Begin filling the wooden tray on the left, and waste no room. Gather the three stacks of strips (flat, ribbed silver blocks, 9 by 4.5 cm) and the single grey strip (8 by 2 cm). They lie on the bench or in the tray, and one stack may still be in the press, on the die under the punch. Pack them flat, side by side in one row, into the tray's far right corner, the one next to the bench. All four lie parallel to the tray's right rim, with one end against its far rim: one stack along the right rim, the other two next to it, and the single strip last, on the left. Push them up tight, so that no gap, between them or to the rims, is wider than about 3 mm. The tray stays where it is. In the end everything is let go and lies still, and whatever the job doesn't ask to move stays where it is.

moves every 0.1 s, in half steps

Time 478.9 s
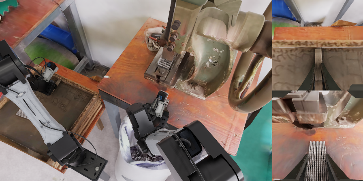C560 R523683336540550577589499455045 L395716380522586546590501456017

R499496501 L517512486494498494490
R499496501 L517514486494498494490
L517514486494498494490
L517514486494498494490
L517512486494498494490
L517512486494498494490
L516512487494498494490
L513510487496498496490
L513510487496498496490
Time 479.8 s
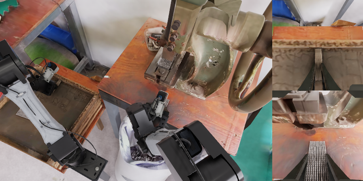C560 R523683336540550577589499455045 L396716379522586546590500456017

L513510487496498496490
L511510489496498496490
L511508489496498496490
L507508490
L506506492
L506506492
L506506492
L506506492
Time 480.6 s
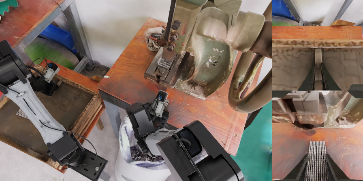C560 R523683336540550577589499455045 L397717379523586545590499456017

L506506492
L503504494
L501502496
hold
hold
R500498500500500500539 L499502499500500500515
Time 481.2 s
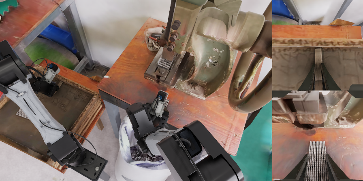C560 R523683336540550577589499455053 L397718378523586544590498456018

R499498501500500500539 L499504499500500500515
R496480504506500503523 L494486506503500503511
R497464506508500506500 L486468514506500506500
R497460503507500504500 L487456513506500506500
R500468500 L487442513506500506500
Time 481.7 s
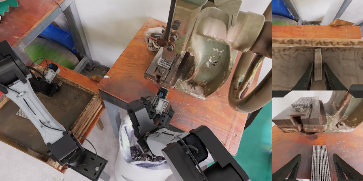C560 R522676338538547580589504455083 L398717378524587544590497456030

R503474494 L486428503504492504500
R503470494 L483422494503484503500
R496462473494500497500 L473438484501470501506
R488460453490500496500 L462456475503458503506
R505472436493502498500 L455470474503454503506
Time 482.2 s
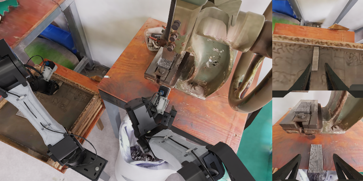C560 R522668333539550577590498456083 L398710375521586547594495467036

R522480434496502504500 L449474471501454504500
R545498426493504504500 L448472478503456506500
R558520413486504503500 L451472481501458507505
R559530415483502503500 L449472479501458507505
R562532415483502505500 L448472478501458507500
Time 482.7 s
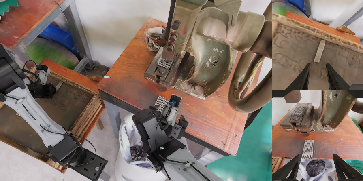C560 R529662320538552576589500455083 L394711370511586550599493490043

R545532440486502503500 L454472484501468507500
R543534438484500504495 L452472485503466509500
R549538430480498503495 L451470487504464510500
R561536416480500503500 L449472479503460509500
R538532441484498501500 L454472484501468510500
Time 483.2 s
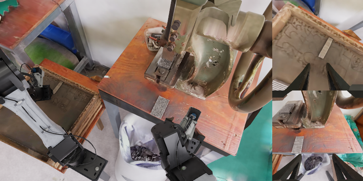C560 R539661309537556574588503453079 L390710367502586551599493509043

R538536441482496501500 L452472482501468510508
R545542431477496500500 L451472481501466510508
R555540419477496500500 L447470477504460510500
R533536442480494500500 L452472482503468511500
R531538442480492500500 L454472481501468510500
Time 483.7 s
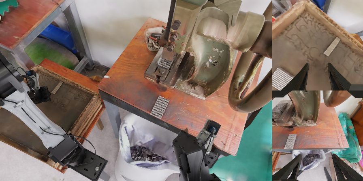C560 R549660298536560571588504452079 L387710363493586551596493525050

R536542434476492501500 L451472481501464510500
R548540423477494503495 L445470478503460511500
R526538449480490503500 L449472482503468511500
R522542451477486503500 L451472481503466511508
R528546442473486504500 L449472477503464511508
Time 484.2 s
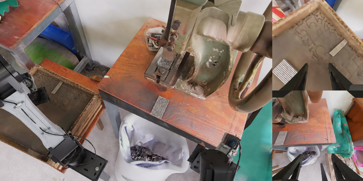C560 R560659286539563567586502448075 L384711360484586549591493541056

R539540434474486505500 L447472474503460511500
R512538461479480507500 L451472478501468510500
R507532473481472510500 L449470479503466511500
R516526473483470511500 L448470478503462511500
R534522464483474511500 L445470472501458513500
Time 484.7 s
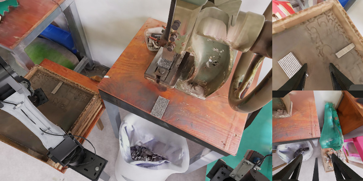C560 R574663273543571555580497441075 L380711357477586546582492556057

R504512490491466511500 L451470478501466513500
R507504516496462510495 L445470475501462513508
R518502524498468510495 L442470472503458514508
R527504519497478511500 L444470474503458514500
R507508516498482510500 L444472468501452513500
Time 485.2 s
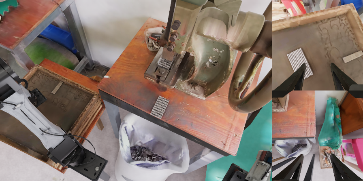C560 R581664272535577554586497450071 L376711354467585541570493571065

R494504514501486507500 L441474465501448513500
R490502510503490506500 L445474470501456513500
R490502510504492507500 L445474472501458513508
R491504508503494509500 L447476474500460511508
R491504508503496509500 L445478475500462511500
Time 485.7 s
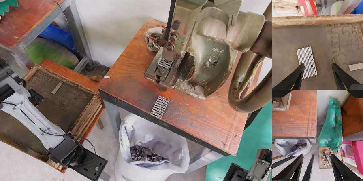C560 R581663273533576555588496453071 L372710350459585533553493584072

R491504508503496509500 L445478478501464513500
R490506507503496509500 L445478484500466514500
R490506507503496509500 L446482485498466513500
R490506507503496509500 L445484486498466513500
R490506507503496509500 L455486488498474510500
